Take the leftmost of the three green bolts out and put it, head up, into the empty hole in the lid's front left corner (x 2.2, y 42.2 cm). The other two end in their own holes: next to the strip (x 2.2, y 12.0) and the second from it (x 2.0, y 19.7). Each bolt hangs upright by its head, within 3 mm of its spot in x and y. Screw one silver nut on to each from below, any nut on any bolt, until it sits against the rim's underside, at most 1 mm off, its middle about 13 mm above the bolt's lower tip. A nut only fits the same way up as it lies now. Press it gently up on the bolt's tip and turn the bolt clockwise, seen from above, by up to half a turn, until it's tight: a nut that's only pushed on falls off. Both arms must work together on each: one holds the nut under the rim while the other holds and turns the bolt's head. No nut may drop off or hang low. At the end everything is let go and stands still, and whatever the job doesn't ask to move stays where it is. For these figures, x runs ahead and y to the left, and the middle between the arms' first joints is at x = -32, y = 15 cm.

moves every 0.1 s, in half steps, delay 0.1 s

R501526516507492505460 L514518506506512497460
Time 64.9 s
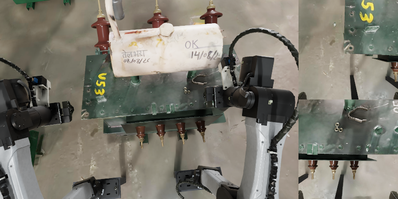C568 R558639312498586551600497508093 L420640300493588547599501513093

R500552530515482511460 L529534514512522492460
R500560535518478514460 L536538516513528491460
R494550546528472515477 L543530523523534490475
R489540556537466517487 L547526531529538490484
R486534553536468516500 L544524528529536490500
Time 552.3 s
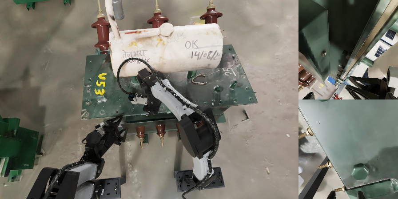C568 R500700317492599490533512594025 L466698306551538577480418554076

R465454529511518515500
R462458535511522515500
R458464541512524513500
R460474539511524512500
R500500500500500500500
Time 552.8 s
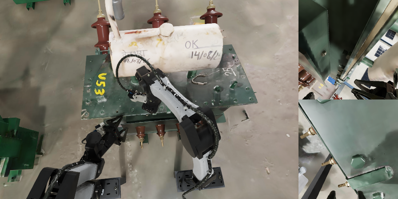C568 R500696317495599490539511591025 L466698306551538577480418554076

R500500500500500500500
R504508499
R496500501501500507500
R488496505501500510500
R484494506502500511500
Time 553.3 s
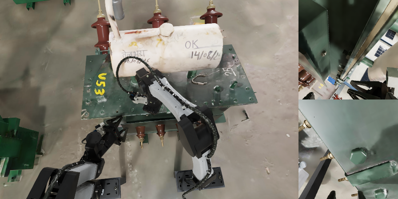C568 R502698316501599489540509591025 L466698306551538577480418554076

R484492506502500511500
R484492506502500511500
R481492506508504520500
R481492506511508527500
R477488507515510535500
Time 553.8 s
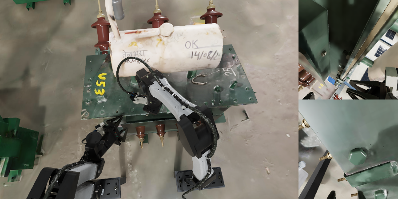C568 R503699315502599489540509591025 L466698306551538577480418554076

R469470517523512544500
R463460525527514548500
R462462527527516551500
R459466526526516549500
R459468526526516549500
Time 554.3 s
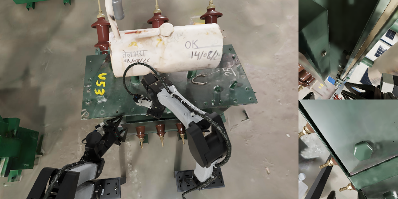C568 R504700313490599497544507590025 L466698306551538577480418554076

R459464529526514549500
R458460531527514551500
R459458532529514552500
R459458529529512552500
R449456539523508544500
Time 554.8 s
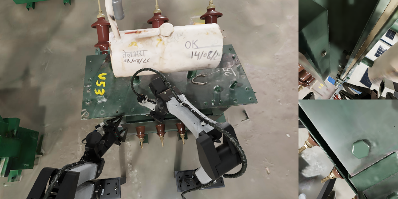C568 R504702313475596507551507586025 L466698306551538577480418554076

R441452548521504535500
R443452547517502531500
R445456547513502526500
R446462541512500525500
R446468539509498522500
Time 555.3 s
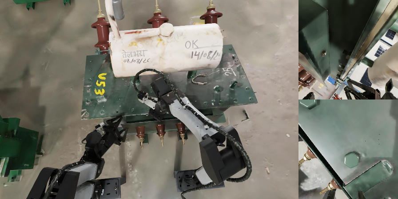C568 R501700317468594514554505584025 L466698306551538577480418554076

R450468532509498522500
R452468533509498522500
R453472532509498522500
R452474533509498522500
R450474532509498522500
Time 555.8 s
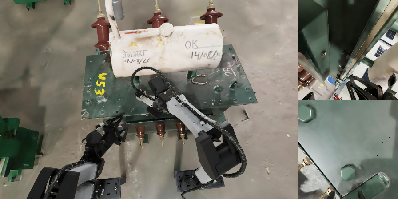C568 R499701319468594514554506584025 L466698306551538577480418554076

R453470529509498522500
R458466528510498520500
R459464526512498522500
R461464525510498520500
R463466525510498520500
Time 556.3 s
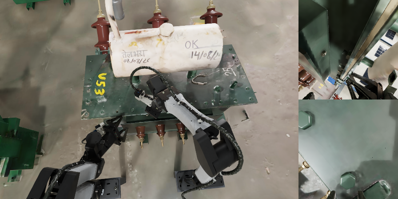C568 R497702319468593514554506584025 L466698306551538577480418554076

R463466525510498520500
R463466525510498520500
R463466525510498520500
R465466524510498520500
R465466524509498522500
R468468521509498519500
R471472518506498516500
R472472517506498516500
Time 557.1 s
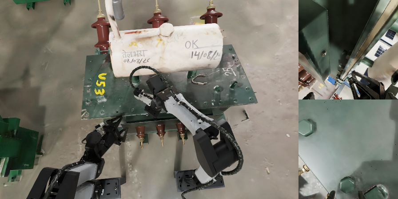C568 R496701321465593516554506584025 L466698306551538577480418554076

R474472516506498516500
R475476512505498514500
R475476512505498514500
R475476512505498514500
R475476512505498514500
R475476512505498514500
R478478512504498513500
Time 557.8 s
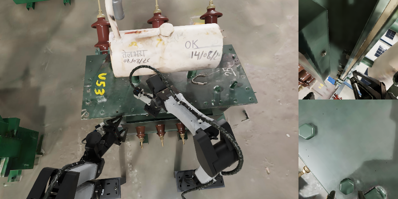C568 R495700321464592516554506584025 L466698306551538577480418554076

R484482509504498510500
R491488505503498506500
R497494503
R497496503
R497496503
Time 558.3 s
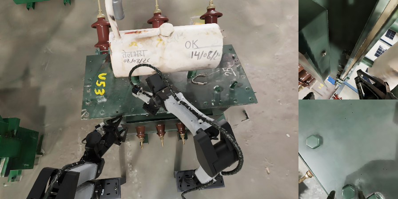C568 R493698322460590517553507585025 L466698306551538577480418553076

R498496504
R498496504
R497500503
R494506503
R493508501
R494514500
R497520497
R500524497
R503528494
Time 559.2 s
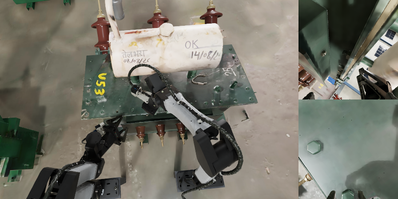C568 R491698324458589519552506585025 L466698306551538577480418553076

R505532490
R506534489
R505534487
R505532487
R506528489
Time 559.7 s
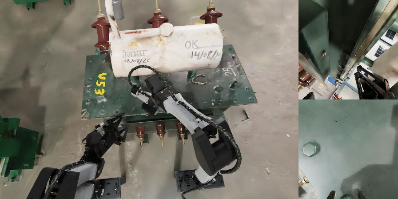C568 R491700324458589519552506585025 L466698306551538577480418553076

R506524489
R506522489
R506522489
R508522488
R508522488
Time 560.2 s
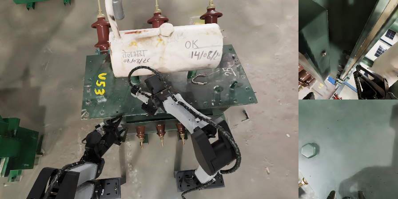C568 R491700324458589520552506585025 L466698306551538577480418553076

R508522488
R508522488
R508522488
R508522488
R508522488
R506518489
R503510494
R504506496
R503506494
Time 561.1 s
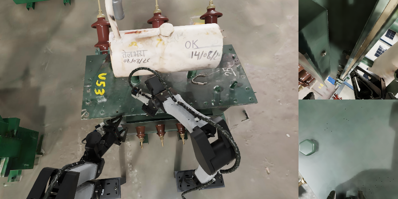C568 R491702323459589519552507585025 L466698306551538577480418553076

R503506494
R504506496
R503506494
R503506494
R503506494
R503506494
R503506494
R503506494
R500500500500500500500
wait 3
R503498497
R507494496
R510496493
R513496491
R513498491
R513498491
R510498491
R512498489
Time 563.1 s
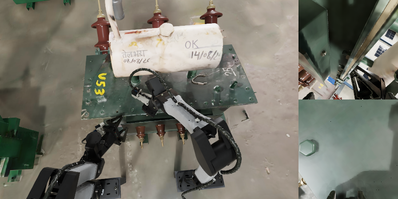C568 R491702323458588520552506585025 L466698306551538577480418553076

R512498489
R512498489
R512498489
R510498491
R509498492
R509498492
R509498492
R509498492
R509498492
R507498493
R507498493
R509498495
R509498495
R509498495
R507498496
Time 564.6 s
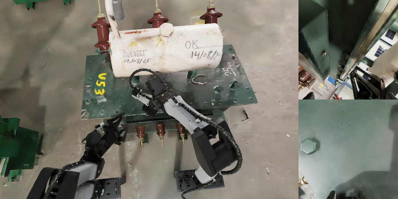C568 R491702323457588520552506585025 L466698306551538577480418553076

R507498496
R507498496
R507498496
R506498497
R506498497
R506498497
R506498497
R506498497
R507494496
R509490498
R509492498
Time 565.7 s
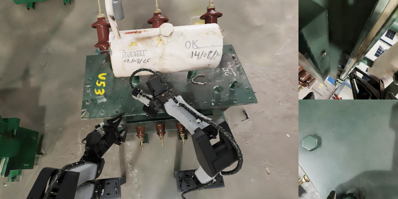C568 R492702322458589518552507585025 L466698306551538577480418553076

R508492500
R504496502
R503500503
R498500504
R498498504
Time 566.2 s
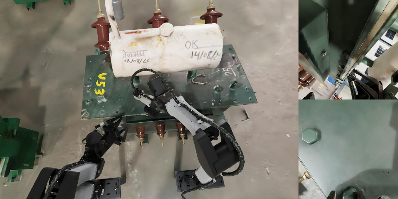C568 R493702321458589518552507585025 L466698306551538577480418553076

R498498504
R498498504
R498498504
R498498504
R498500504
R498498504
R498498504
R498498504
R498498504
R498500504
R498498504
hold
R501500504500500500495
R501500507500500500495
R501500507501500501494
R497498506501498501494
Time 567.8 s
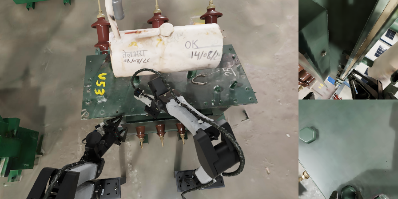C568 R494702321459589518552507585020 L466698306551538577480418553076

R497498506501498501494
R496500504501498501494
R496498504501498501495
R496498504501500501495
R496500501500500500507
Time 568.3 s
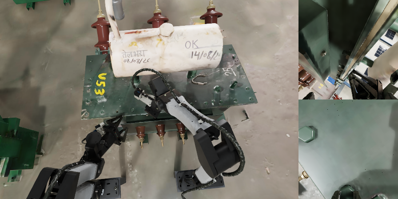C568 R494702321459589518552507585016 L466698306551538577480418553076

R496500501
R497500503
R496500504
R496498504
R496498504
R496498504
R497498506
R496498504
R496498504
R496498504
R496498504
R496498504
R497498506
R497498506
R497498506
R497500506
R497498506
R497498506
R497492506
R498486507
R498478507
R497472508
R495466507
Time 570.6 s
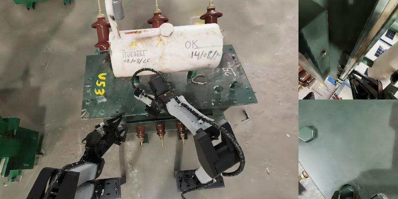C568 R494702322459589518552507585016 L466698306551538577480418553076

R495462507
R495466507
R495470507
R495474507
R495476507
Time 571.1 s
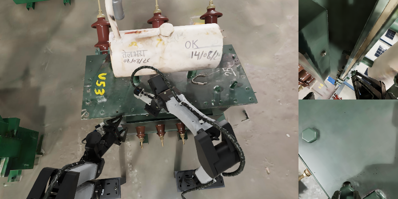C568 R494700322460590517552507585016 L466698306551538577480418553076

R494476505
R494476505
R494478505
R495480507
R495480507
